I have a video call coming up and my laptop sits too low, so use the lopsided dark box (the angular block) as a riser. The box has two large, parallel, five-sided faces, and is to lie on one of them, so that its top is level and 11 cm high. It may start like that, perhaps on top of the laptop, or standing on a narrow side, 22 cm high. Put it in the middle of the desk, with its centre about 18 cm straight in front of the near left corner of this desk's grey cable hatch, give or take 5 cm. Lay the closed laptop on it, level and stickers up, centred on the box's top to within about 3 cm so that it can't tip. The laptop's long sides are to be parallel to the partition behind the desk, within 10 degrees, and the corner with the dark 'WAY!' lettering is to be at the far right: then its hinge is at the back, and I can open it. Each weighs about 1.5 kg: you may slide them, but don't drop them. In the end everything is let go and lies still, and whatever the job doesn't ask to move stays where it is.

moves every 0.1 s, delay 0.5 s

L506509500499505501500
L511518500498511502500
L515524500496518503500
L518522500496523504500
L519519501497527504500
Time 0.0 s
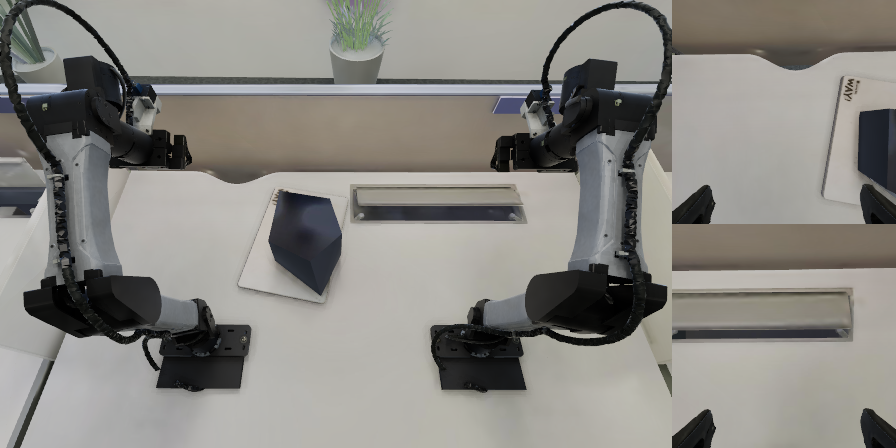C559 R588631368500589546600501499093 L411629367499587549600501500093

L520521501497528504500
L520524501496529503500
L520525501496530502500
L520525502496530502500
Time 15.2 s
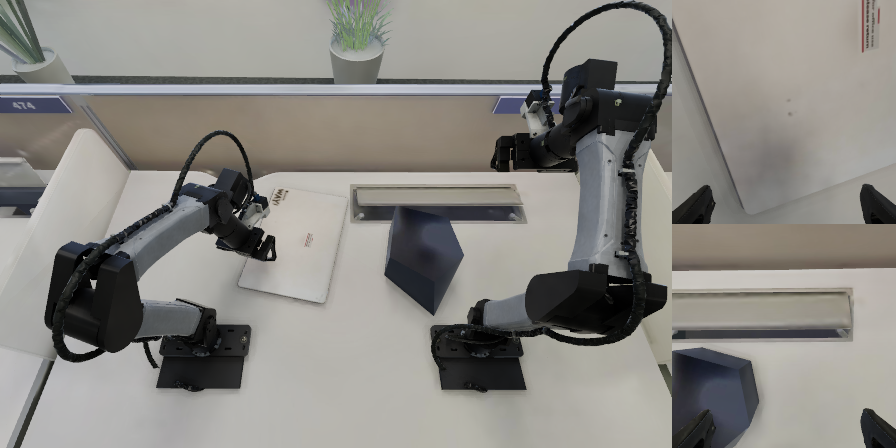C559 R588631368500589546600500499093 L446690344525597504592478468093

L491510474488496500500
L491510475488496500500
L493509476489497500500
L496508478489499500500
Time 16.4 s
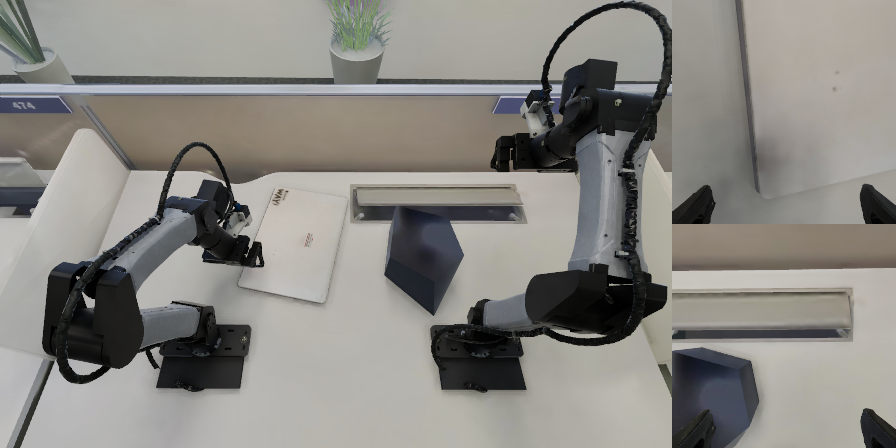C559 R588631368500589546600500499093 L440693340525597504595477481093

L499500497
hold
hold
hold
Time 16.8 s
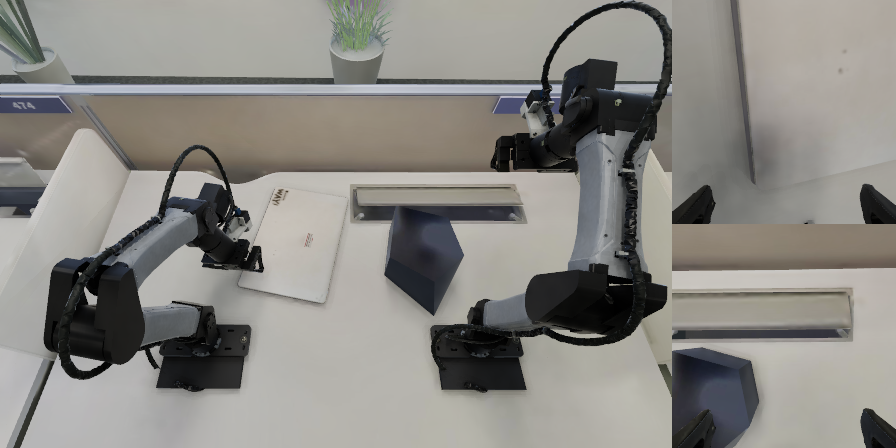C559 R588631368500589546600500499093 L440695335525597496595475483093

hold
hold
hold
hold
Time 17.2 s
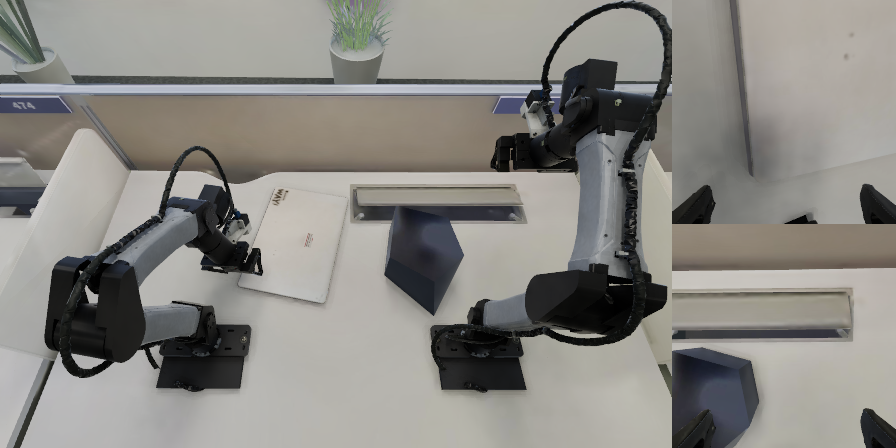C559 R588631368500589546600500499093 L440695334525597494595475484093

hold
hold
hold
L503507501
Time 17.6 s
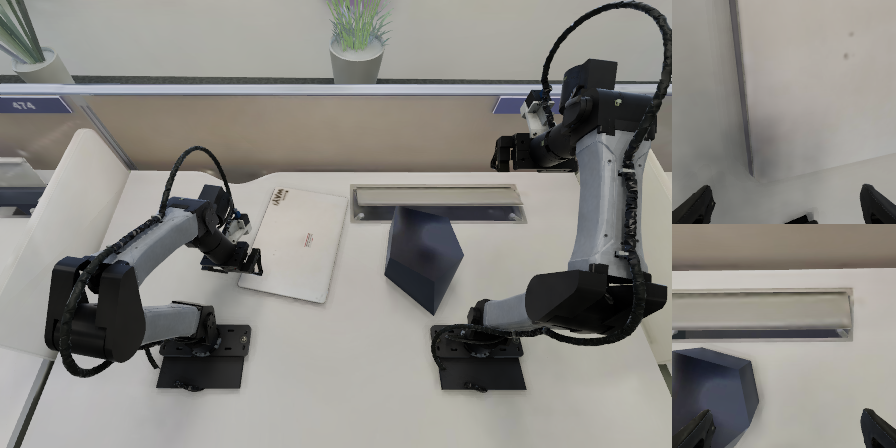C559 R588631368500589546600500499093 L440695334525597494595475483093

L504513501
L504514500
L505515499
L506513501
L505512501
L504512501
L504511500
L504511500
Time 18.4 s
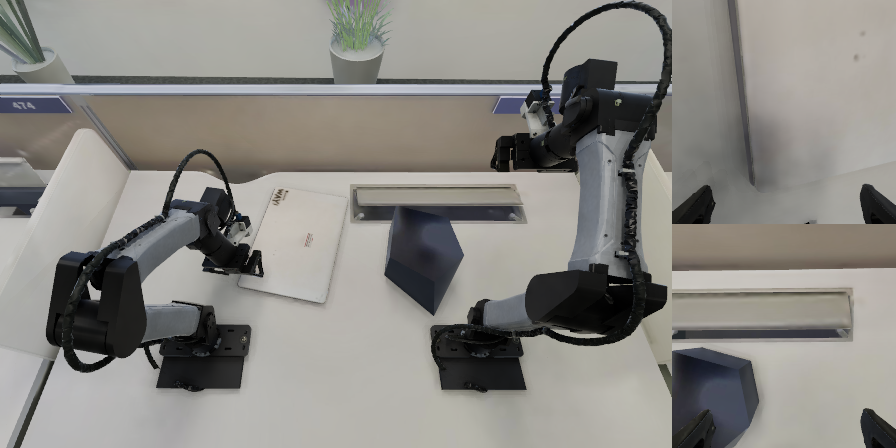C559 R588631368500589546600500499093 L440698334525597494595475483093

L503511500
L503511500
L503509500
L502509498
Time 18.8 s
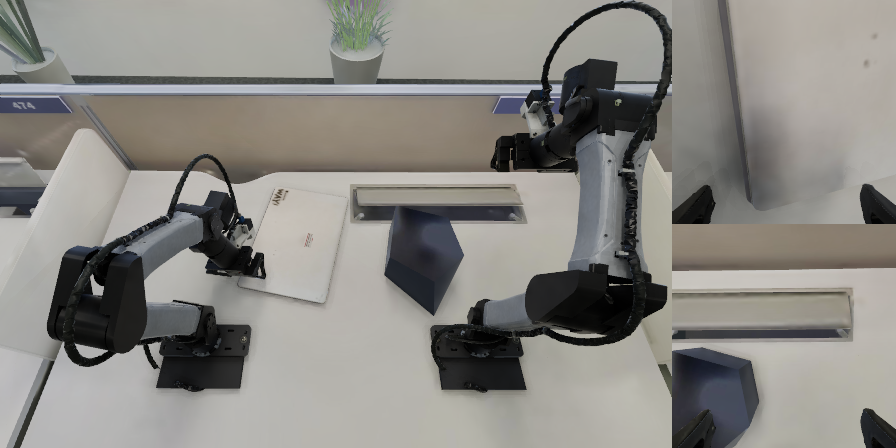C559 R588631368500589546600500499093 L441702334525597494595475483093

L502509498
L502509498
L502509498
L502509498
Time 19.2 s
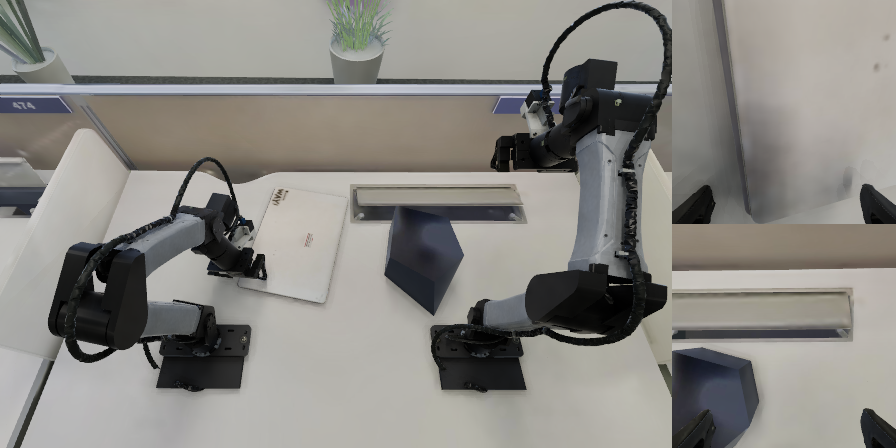C559 R588631368500589546600500499093 L441702335525597495595475484093

L502509498
L502509498
L502509498
L502509498
L502509498
L502509498
L502509498
L504501497
L505494497
L508495497
L511496498
L512497499
L512497500
L512496498500499499500
L513496496499499497500
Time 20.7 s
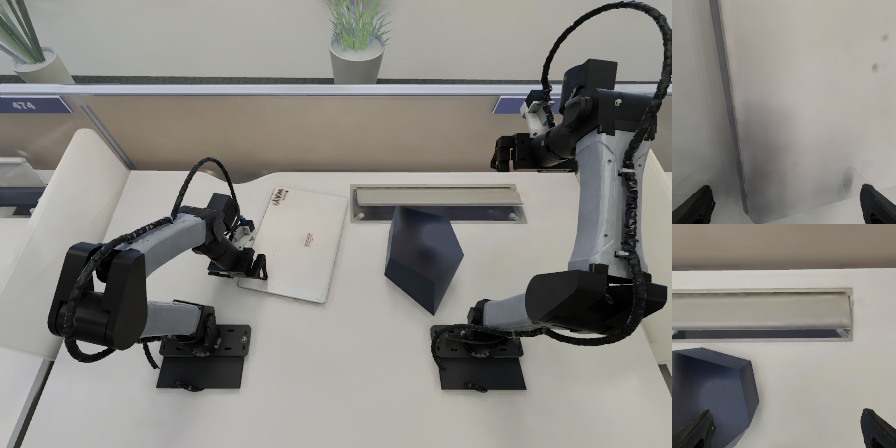C559 R588631368500589546600500499093 L442702334524597494595475483093

L512496494498498495500
L512495492497498494500
L513495490496498493500
L515494488495499492500
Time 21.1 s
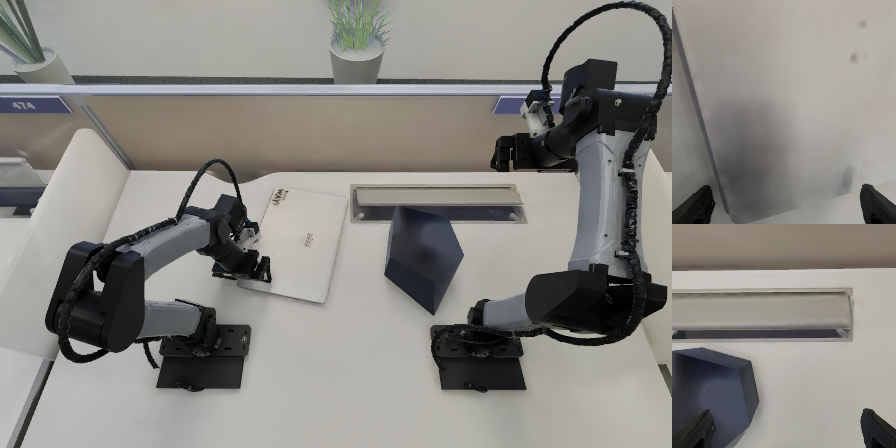C559 R588631368500589546600500499093 L444702333524597492595475482093

L516494487495498492500
L518494487495498493500
L520495486496497493500
L521495486496496492500
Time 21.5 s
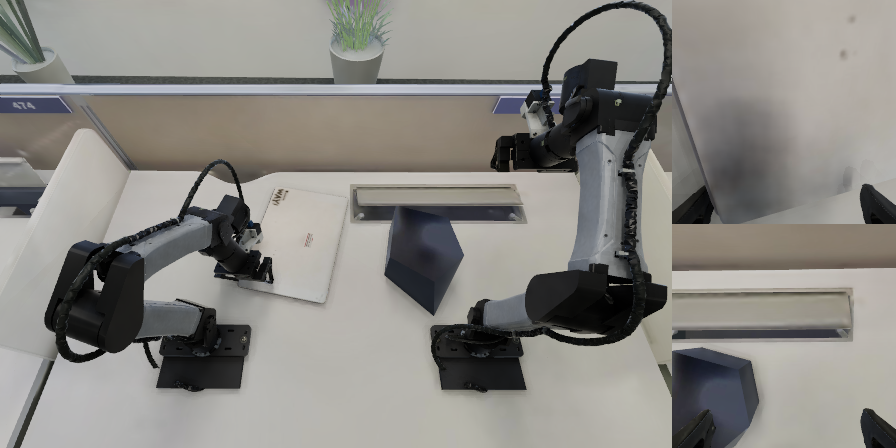C559 R588631368500589546600500499093 L445702332524597492595475483093

L523494488497495492500
L524494488498494492500
L526494489498494492500
L527494490499493492500
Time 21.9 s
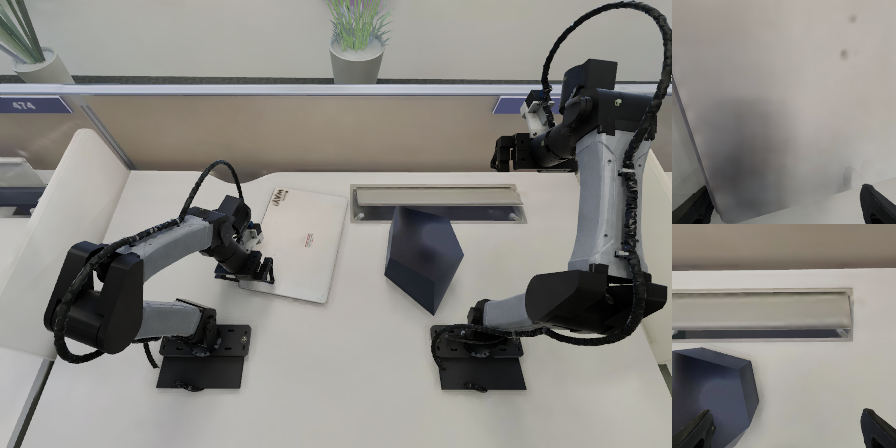C559 R588631368500589546600500499093 L446702331524597491595475484093

L529494492499492492500
L531494493500491491500
L533493494501490491500
L535493494501490491500
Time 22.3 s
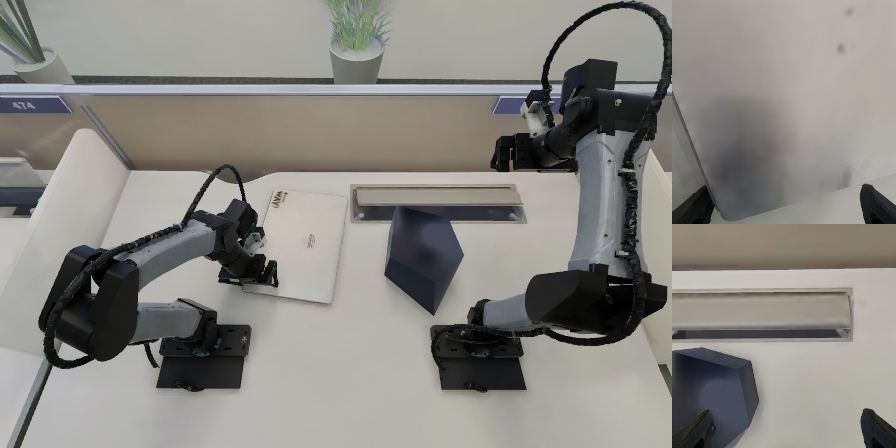C559 R588631368500589546600500499093 L449702328524597492596475487093

L539492495501489490500
L540492496501488489500
L541491498501488488500
L542490499501489487500
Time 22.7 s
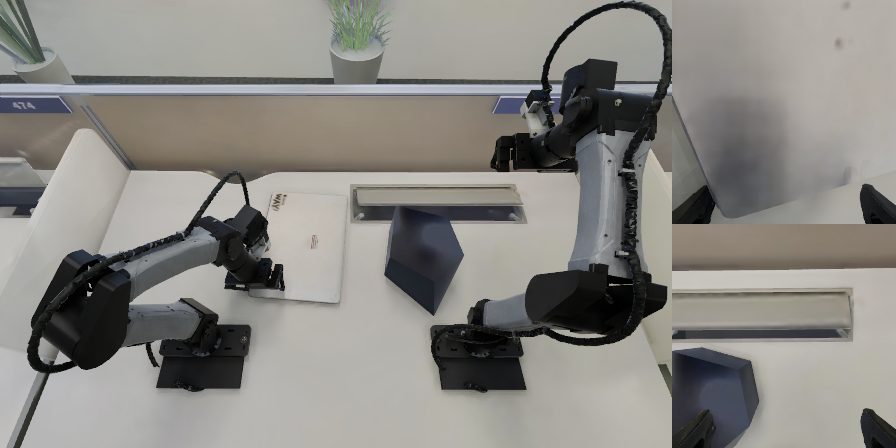C559 R588631368500589546600500499093 L453702326524597493597476493093

L541489500502491486500
L542489502502492485500
L538489504502494486500
L537489506502496487500
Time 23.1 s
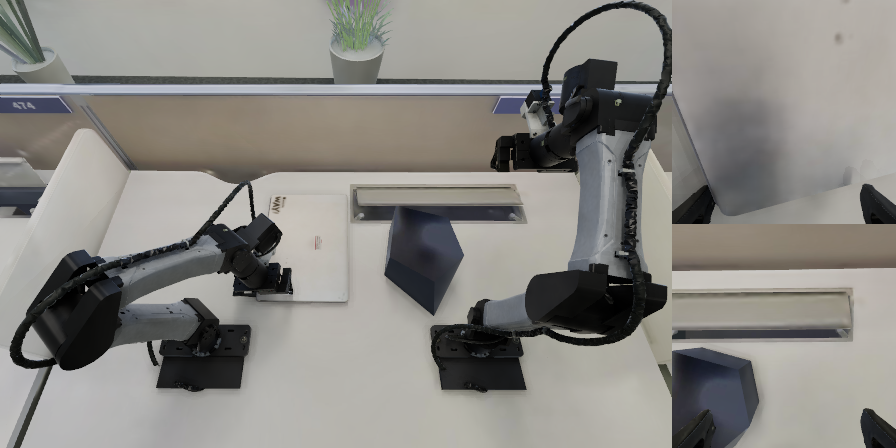C559 R588631368500589546600500499093 L459702323522598496598478500093

L529491506502497488500
L523492506502498489500
L520492506502499489500
L516493506502499491500
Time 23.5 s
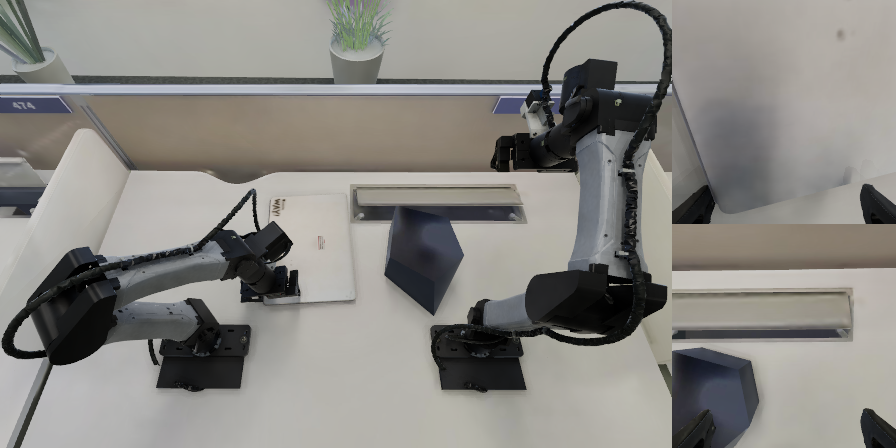C559 R588631368500589546600500499093 L462702321521598499597479508093

L514494505502499492500
L511495505503499493500
L508496505503499494500
L505496504503499495500
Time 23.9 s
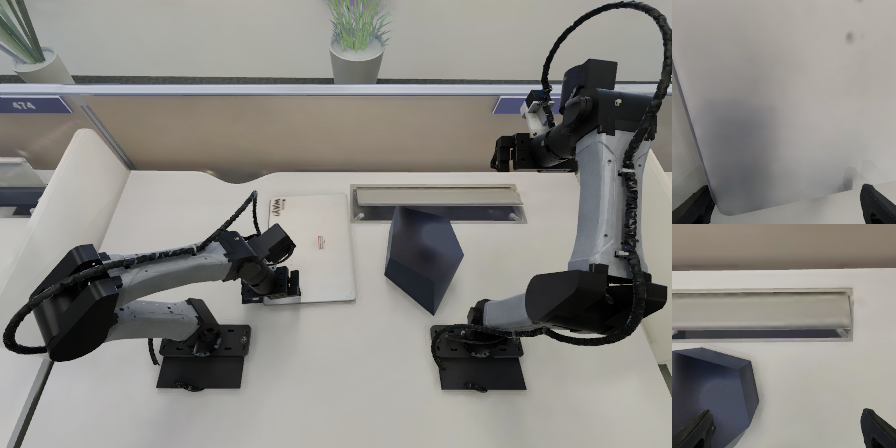C559 R588631368500589546600500499093 L462702321520598499598480509093

L503497504503499496500
L502498504503499497500
L502499504503499497500
L502499504503499498500
L503499504503500498500
L503499504502500498500
L503499504502500498500
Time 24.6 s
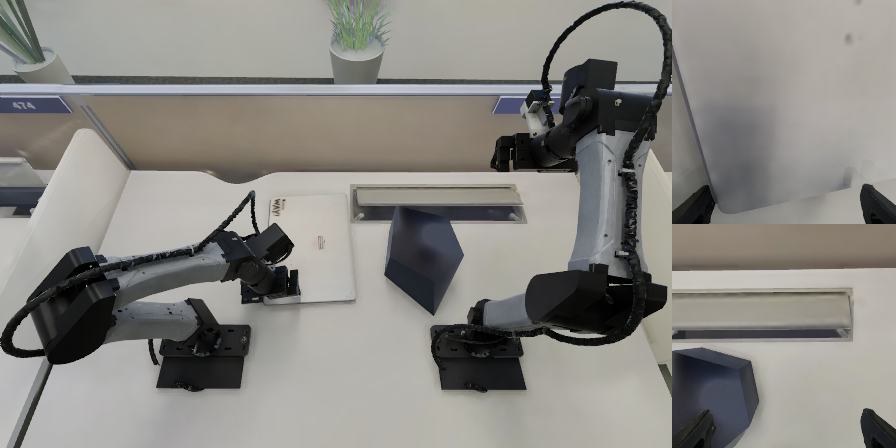C559 R588631368500589546600500499093 L462702321522598499597478510093

L503499504502500498500
L502500503503500498500
L502500503
L503499503
L503499503
L503499502
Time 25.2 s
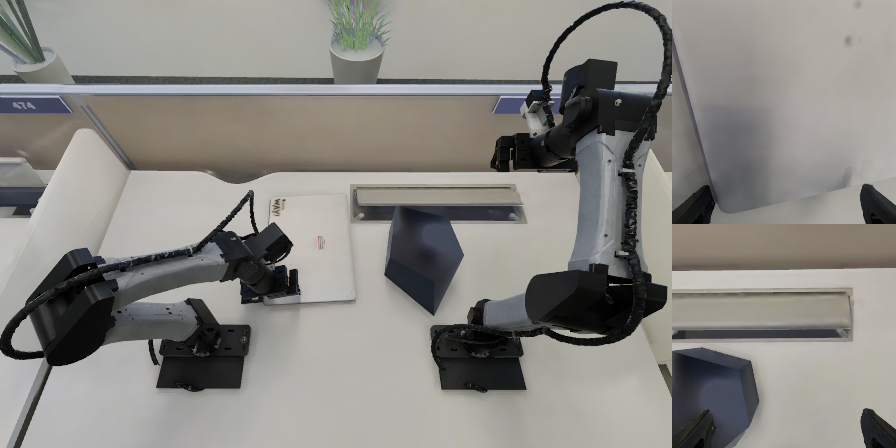C559 R588631368500589546600500499093 L462702321522597500597478510093

L503499502
L503499502
L500487505501497499500
L496474509501495499500
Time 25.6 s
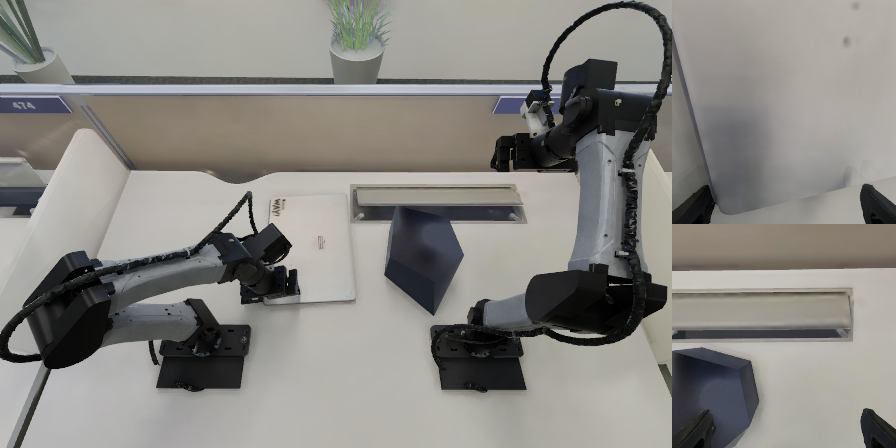C559 R588631368500589546600500499093 L462702321523597501597477510093

L501469521501495500500
L505469531501497502500
L499485519497500505500
L496496512496509509500
L494501508497517510500
L499499514498523510500
L501499517499526510500
L501500517499528510500
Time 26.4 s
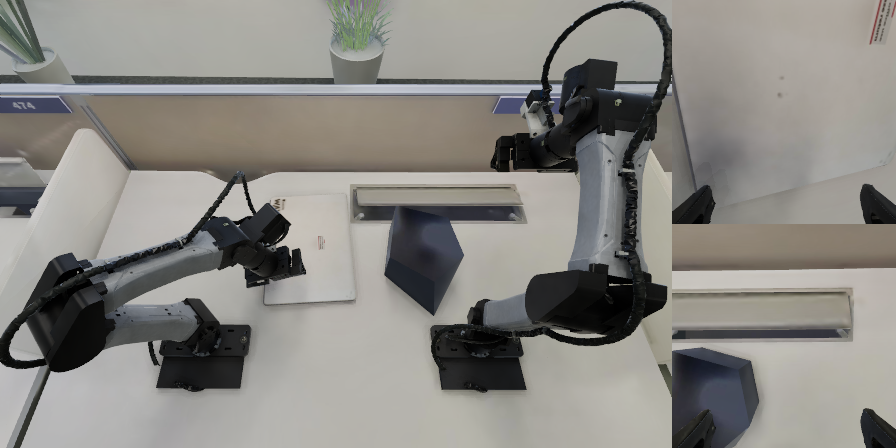C559 R588631368500589546600500499093 L467692333529595509595470513093

L500501515499529510500
L497501515498529510500
L496501516498529510500
L495501516497529510500
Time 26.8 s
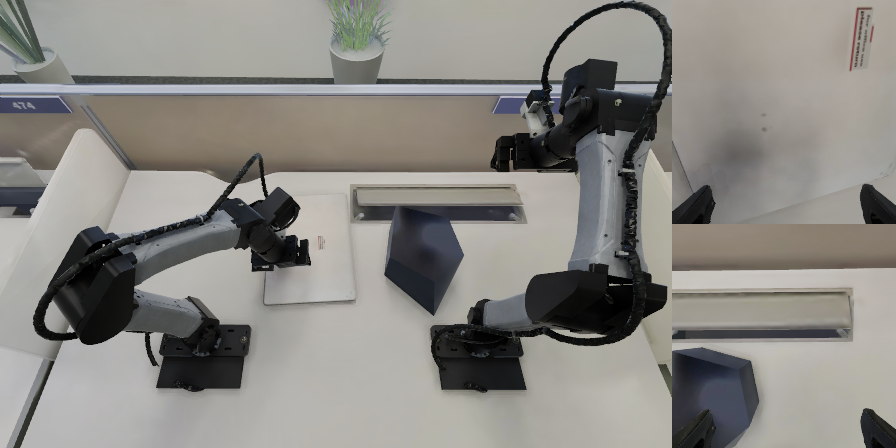C559 R588631368500589546600500499093 L470692340524597505597476497093

L495502516496529510500
L493502515495529510500
L492502514495529509500
L491501514494530509500
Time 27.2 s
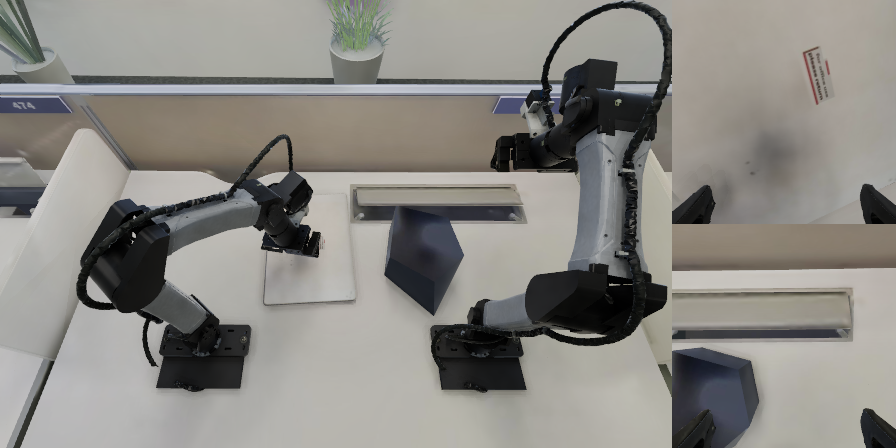C559 R588631368500589546600500499093 L474692349521598503593481470093

L491501513494530509500
L491502513493530508500
L489502512492530508500
L488503512491530508500
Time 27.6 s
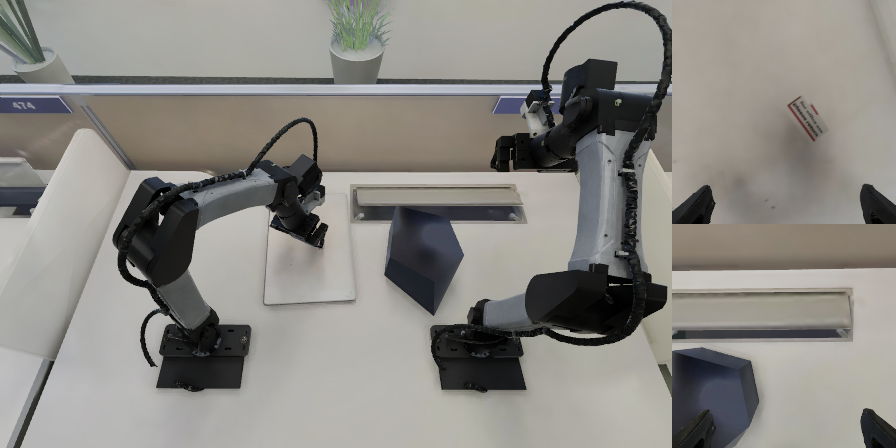C559 R588631368500589546600500499093 L477692360517599501583487445093

L487502512490530508500
L487502510490530507500
L486502509489530507500
L485502507488530507500
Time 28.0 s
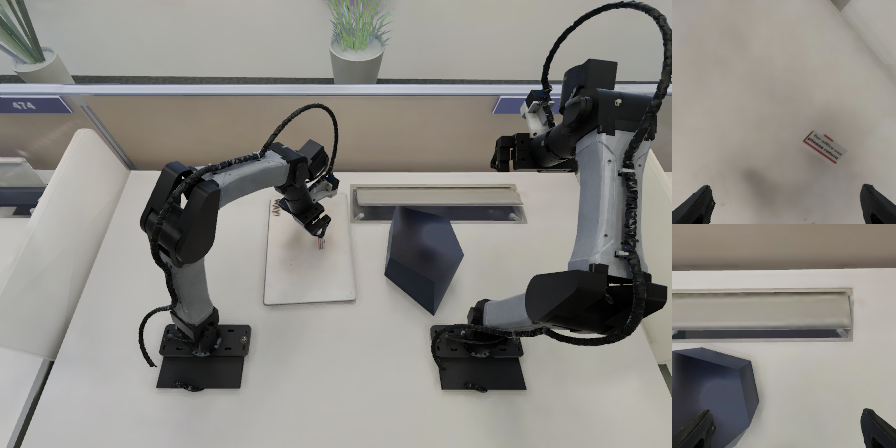C559 R588631368500589546600500499093 L479692370513599499564491424093

L486503507487530506500
L485504506487528506500
L485504503486525506500
L484504498486520506500
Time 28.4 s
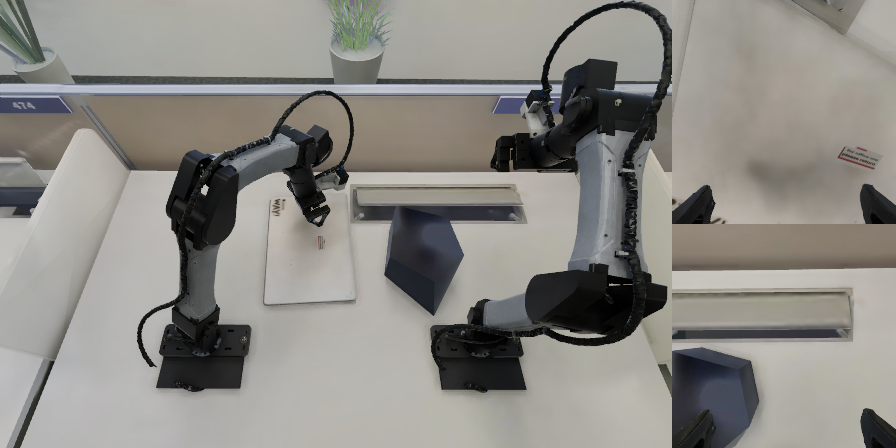C559 R588631368500589546600500499093 L480692381510599496541492409093

L484506493487513506500
L484507488487507506500
L485507488488503506500
L487507489489501505500
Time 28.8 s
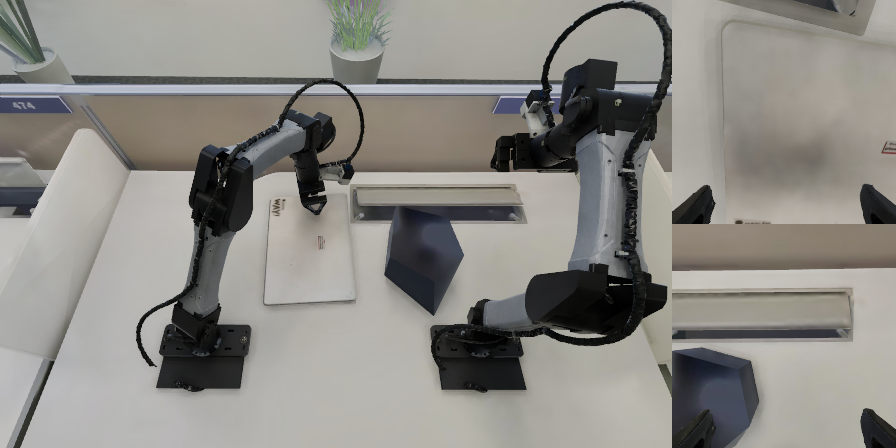C559 R588631368500589546600500499093 L481693391507600493516492402093

L487507489489499505500
L487508489489499505500
L487508490489499505500
L487508489489499505500
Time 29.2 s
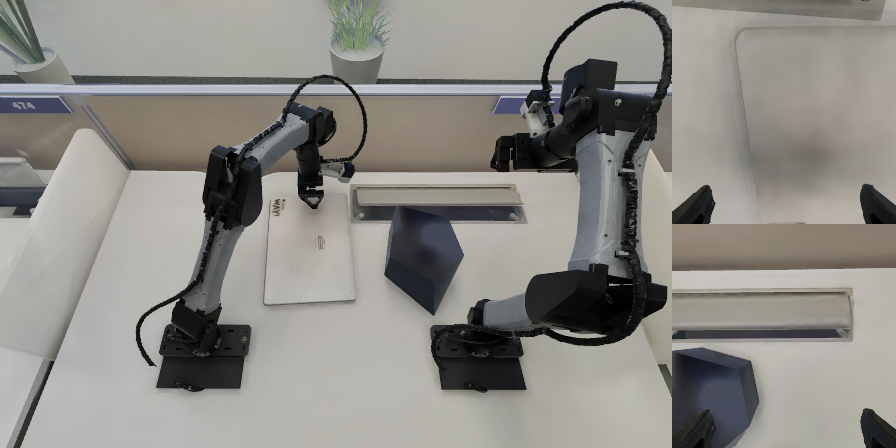C559 R588631368500589546600500499093 L481694395505599491506490401093

L487506485489499505500
L487504483489499505500
L488503481490499505500
L488503482490499505500
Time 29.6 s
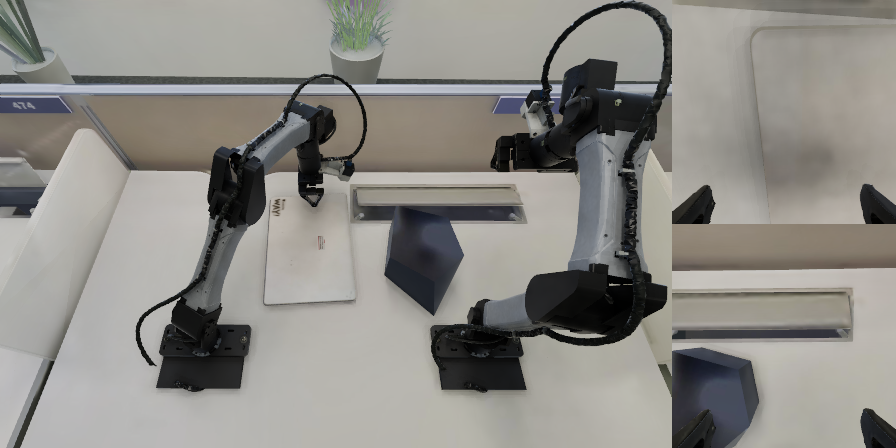C559 R588631368500589546600500499093 L481696398505599491506490401093

L488503482490499505500
L488503482490499505500
L489503483491499504500
L491502486492500503500
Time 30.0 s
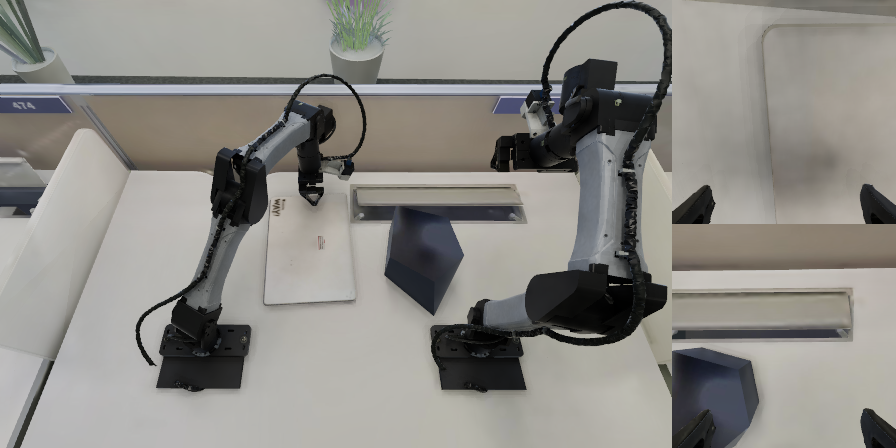C559 R588631368500589546600500499093 L481697399505599490506490401093

L494501490494500503500
L496500492496500502500
L499500496
L500498498
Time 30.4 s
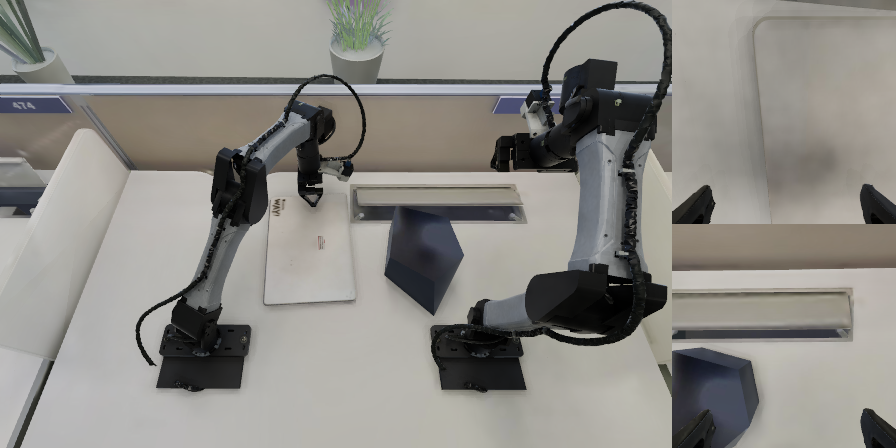C559 R588631368500589546600500499093 L479697397503599486507486401093

L501498499
hold
hold
hold
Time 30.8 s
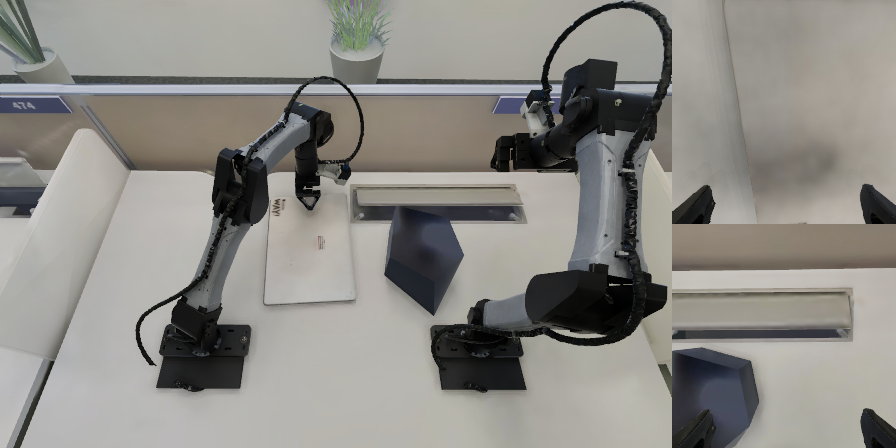C559 R588631368500589546600500499093 L478698394501598481508481402093

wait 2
L495503500498500499500
L489507499496500499500
L490512497496500499500
L493515495495499499500
L499512493497500498500
L504506494
L505502493501500497500
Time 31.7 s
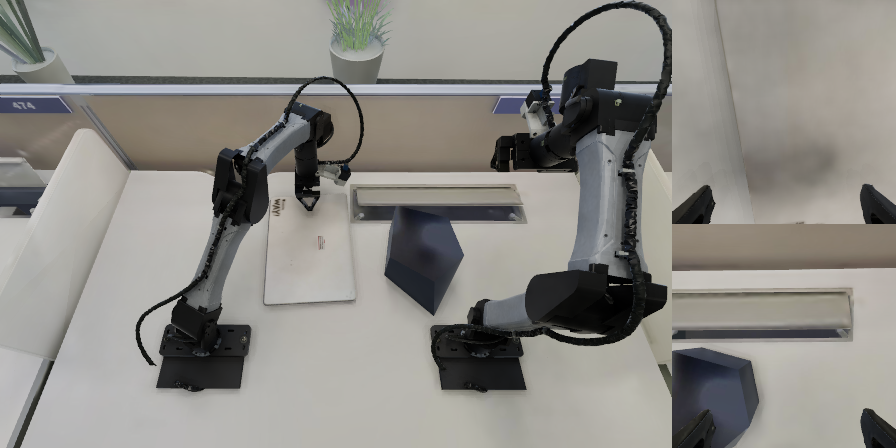C559 R588631368500589546600500499093 L477698394500598480507480402093

L500500500500500500500
L500500500
L500500503
L501502501
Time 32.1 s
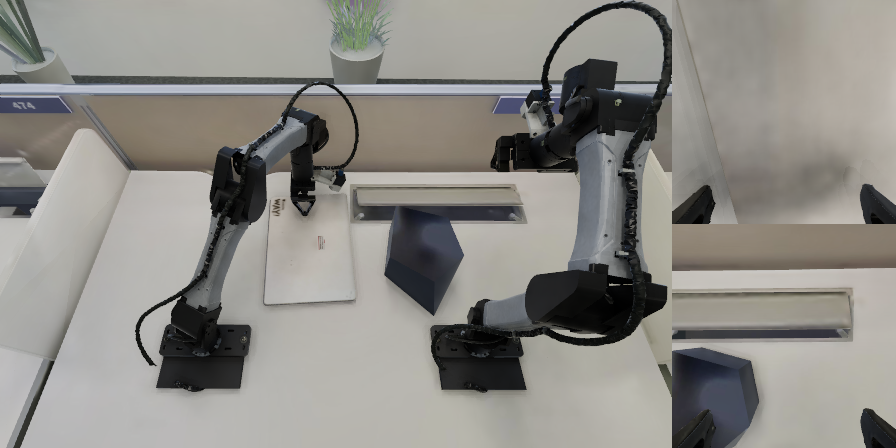C559 R588631368500589546600500499093 L474703391499597475509475404093

L500503500
L501503500
L501503500
L500503499
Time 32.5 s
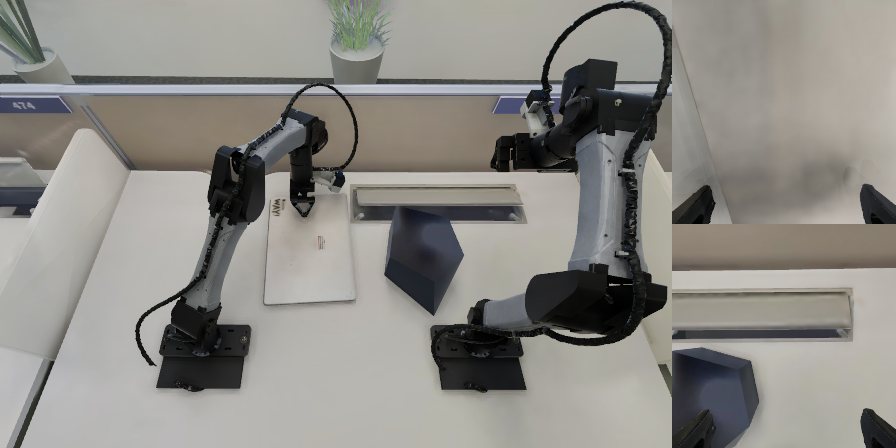C559 R588631368500589546600500499093 L474702391499597476508476403093

hold
hold
hold
L503500498501500499500
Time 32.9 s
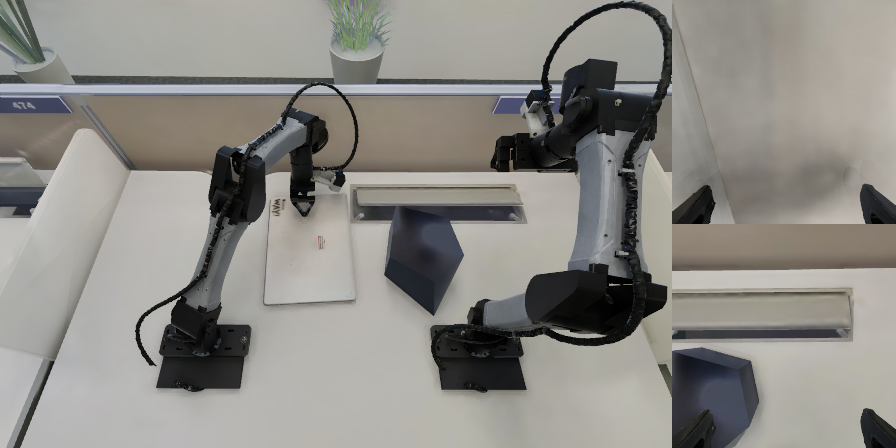C559 R588631368500589546600500499093 L474702391499597475508475403093

L507499496501500497500
L506499494
L505499492
L504498483496500499500
L503497474491500500500
L502496466487500501500
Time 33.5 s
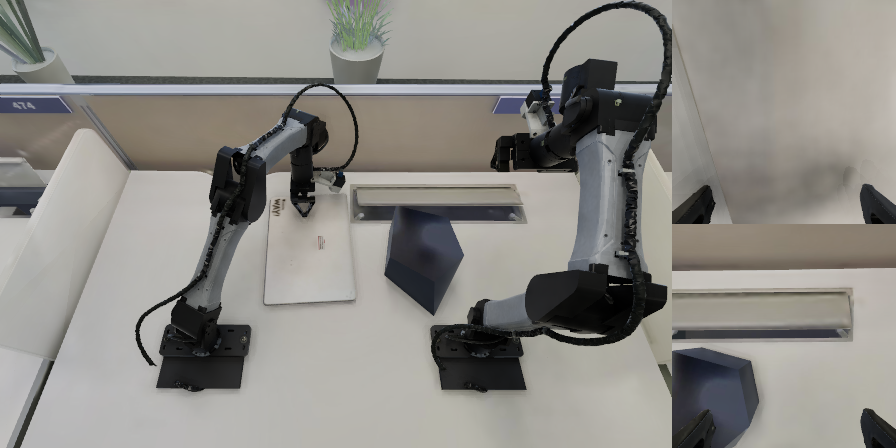C559 R588631368500589546600500499093 L474703391499597475509475404093

L500494458483499502500
L499493456482499503500
L498492454480499503500
L498493452480499503500
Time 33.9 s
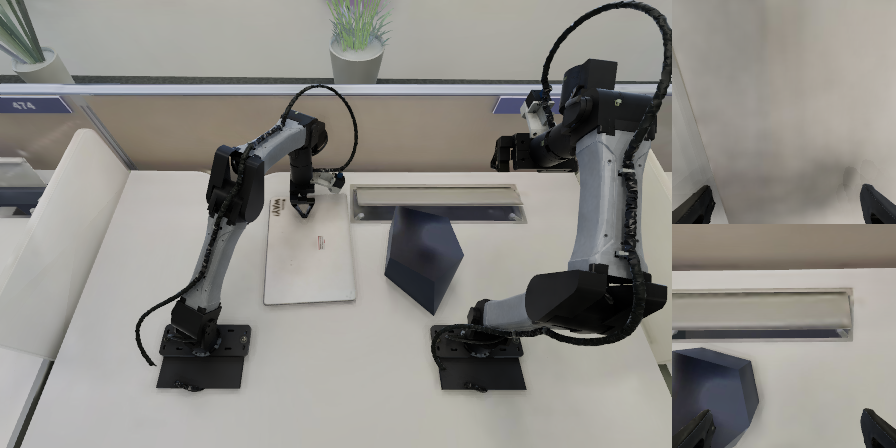C559 R588631368500589546600500499093 L474703390500597475508475403093

L498493450480499503500
L498493447480498503500
L498492444480498503500
L498492441479498504500
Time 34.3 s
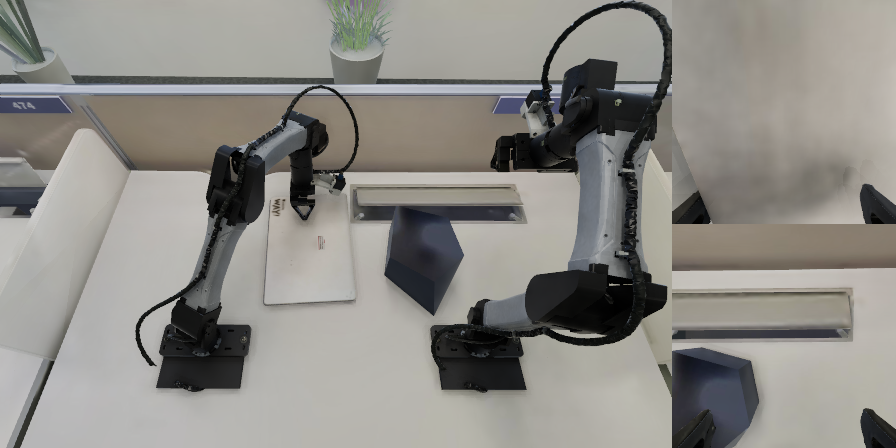C559 R588631368500589546600500499093 L474702389500596474508474404093

L498492439478498504500
L498491436477498504500
L498491433476499504500
L498490430475499505500
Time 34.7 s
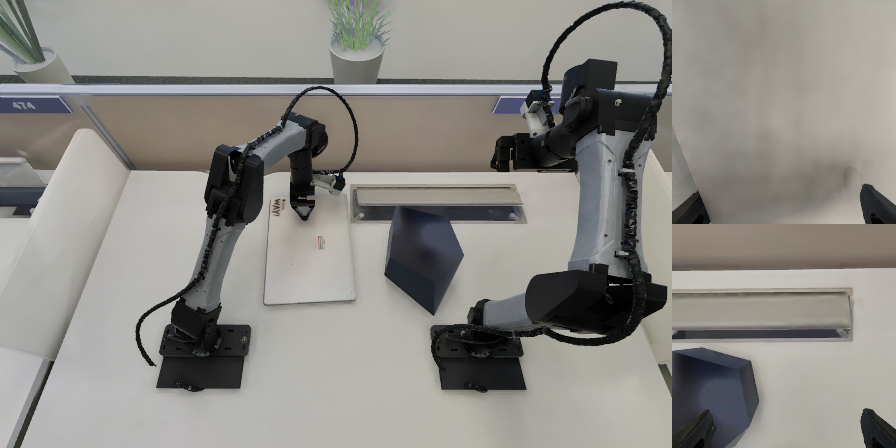C559 R588631368500589546600500499093 L474703388501597476508476403093

L498490428474499505500
L498489426473499505500
L498489426472499505500
L498489426472499505500
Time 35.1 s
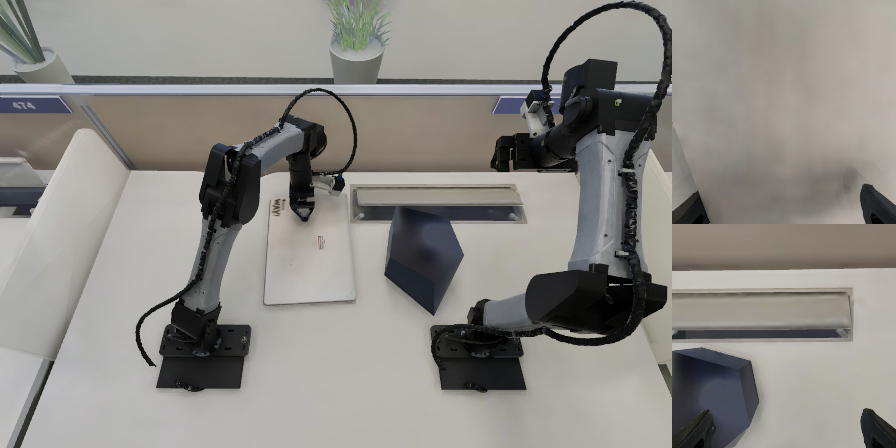C559 R588631368500589546600500499093 L474703388502598480509480402093

L499489426472499504500
L499489428472499504500
L499489427472499504500
L499489427472499503500
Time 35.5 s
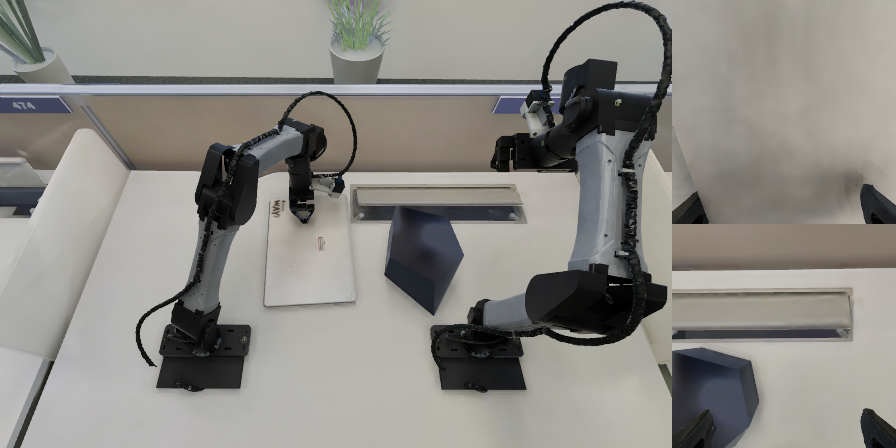C559 R588631368500589546600500499093 L474703386502598481509481402094

L499489427472499503500
L499489427472499504500
L499488427471499504500
L499488427470499504500
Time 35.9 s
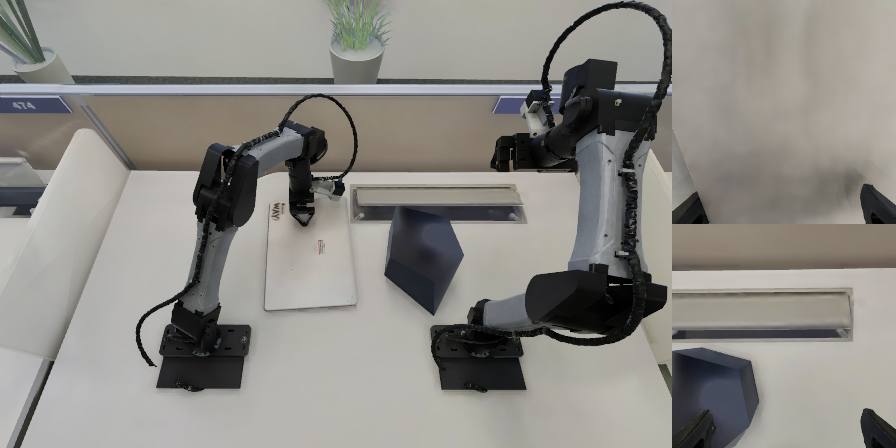C559 R588631368500589546600500499093 L474703385502598481510481402094

L499488427470500504500
L499488427470500504500
L499488427470500504500
L499488427470500504500
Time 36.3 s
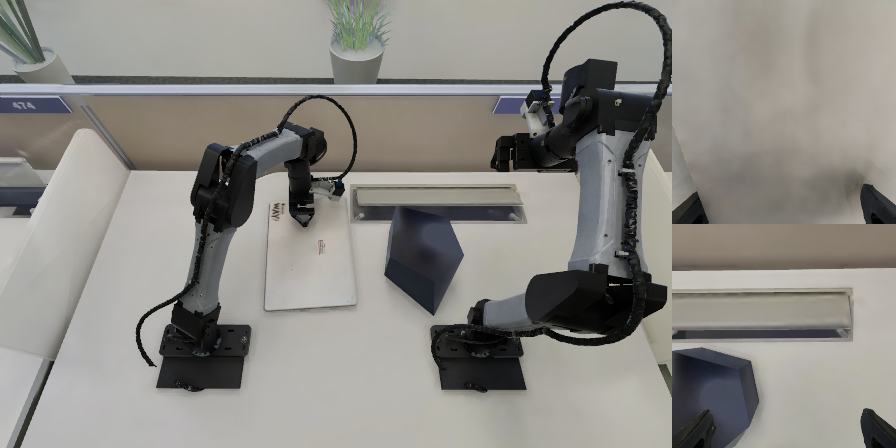C559 R588631368500589546600500499093 L474703385502599483510483402094

L499488427470500504500
L499488427470500504500
L499488427470500504500
L499488427470500504500
L499488427470500504500
L500500500500500500500
hold
L501500498
L501500497
L506495499496500495500
L511489502492499489500
L511490502493498481500
L508491500496496476500
L502495498499494473500
L502493500502494472500
L503493500502494471500
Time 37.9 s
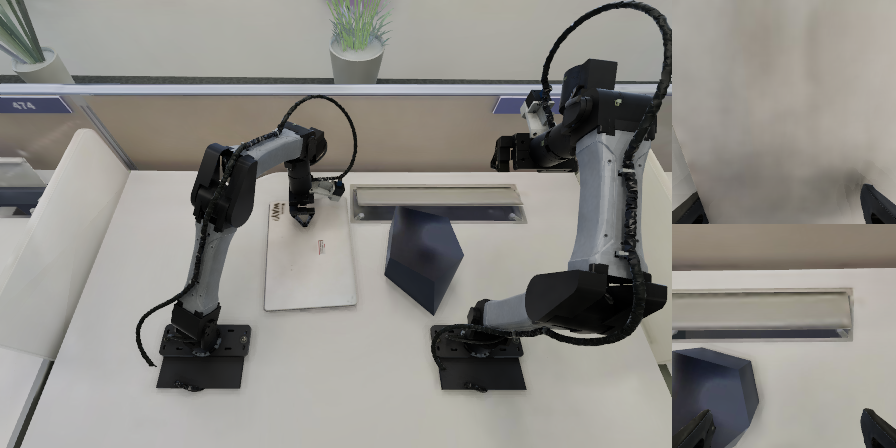C559 R588631368500589546600500499093 L475703385504598481509481402094

L504493500502494472500
L504494499503494471500
L504494499504494471500
L505494498504494471500
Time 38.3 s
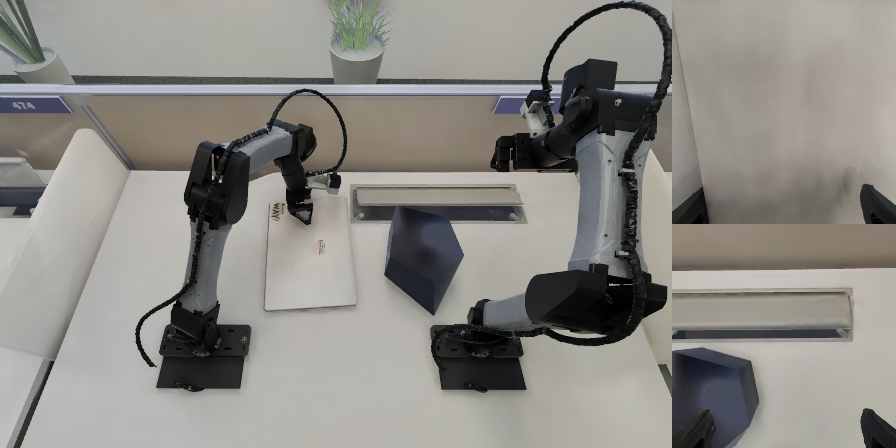C559 R588631368500589546600500499093 L476702385528594479510475404093

L505494498503494472500
L505494496503495474500
L506494495503496476500
L507496487499498483500
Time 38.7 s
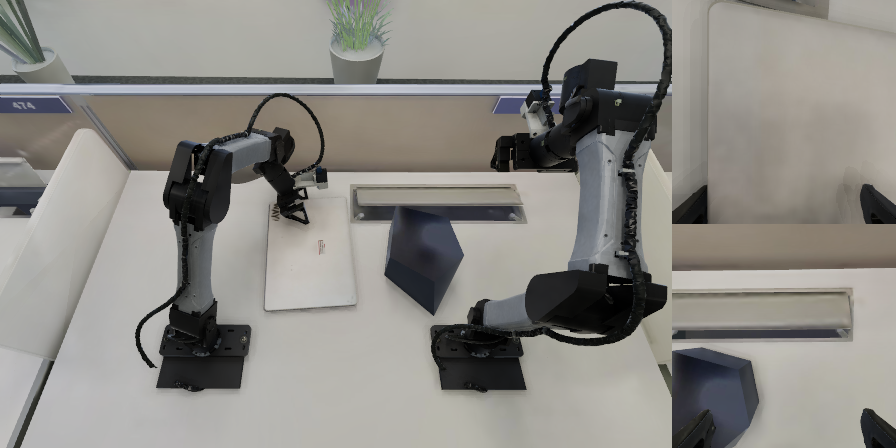C559 R588631368500589546600500499093 L476702385554583484510474404093

L507497479494500489500
L508497472489501494500
L508497464484502496500
L509497459481502496500
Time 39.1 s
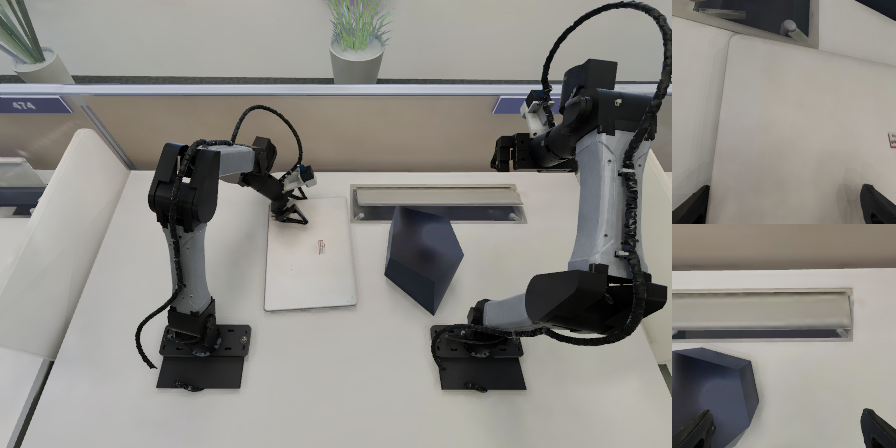C559 R588631368500589546600500499093 L476702385574567490510474404093

L509497454478502496500
L509497452478502496500
L509497450479502496500
L509496447478502496500
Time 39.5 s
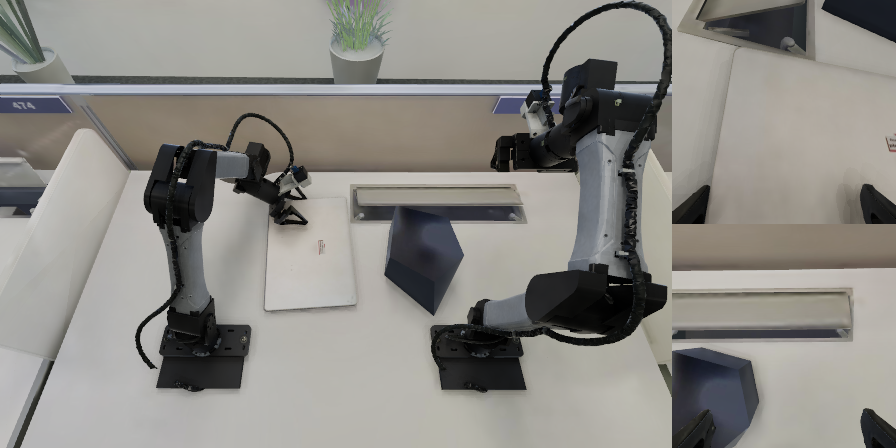C559 R588631368500589546600500499093 L476702385578562492510475404093

L509496444478502496500
L509496440476502496500
L509495438476502496500
L509495436476502497500
L510495436477503497500
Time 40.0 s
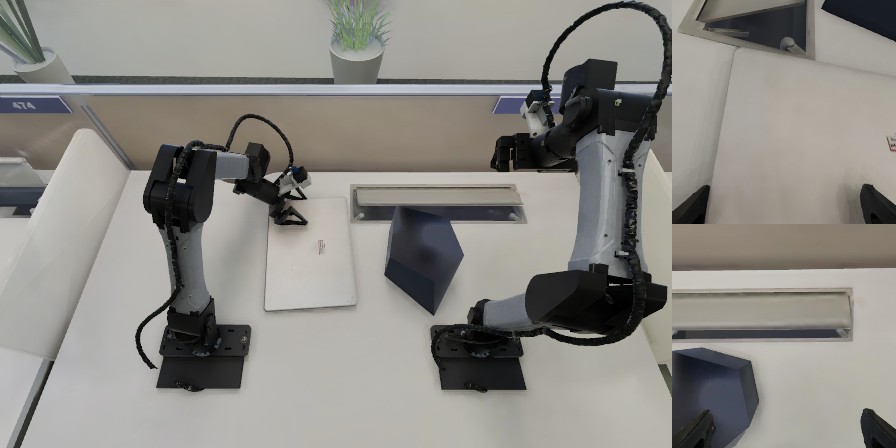C559 R588631368500589546600500499093 L476702385578562494510477403093

L510496436477503497500
L510495436478503497500
L510495437478503497500
L510495437478504497500
